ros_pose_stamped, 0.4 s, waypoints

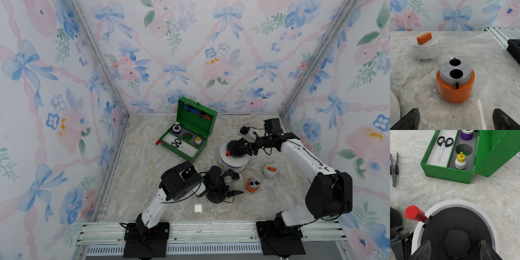R 361 -152 188, 31 69 -66, 92 -39 2, 54. L 205 -154 50, 0 -97 -24, -100 0 0, 83. Camera -94 95 902, 61 -2 -79, -1 -100 1
right_pose: {position: {x: 0.3615, y: -0.1522, z: 0.1884}, orientation: {x: -0.756, y: -0.507, z: -0.351, w: 0.221}}
right_gripper: {position: 0.0540}
left_pose: {position: {x: 0.2054, y: -0.1545, z: 0.0501}, orientation: {x: 0.558, y: -0.557, z: 0.436, w: 0.434}}
left_gripper: {position: 0.0834}

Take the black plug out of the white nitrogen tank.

right_pose: {position: {x: 0.3673, y: -0.1453, z: 0.1672}, orientation: {x: -0.762, y: -0.501, z: -0.345, w: 0.222}}
right_gripper: {position: 0.0539}
left_pose: {position: {x: 0.2054, y: -0.1544, z: 0.0496}, orientation: {x: 0.557, y: -0.557, z: 0.435, w: 0.437}}
left_gripper: {position: 0.0838}
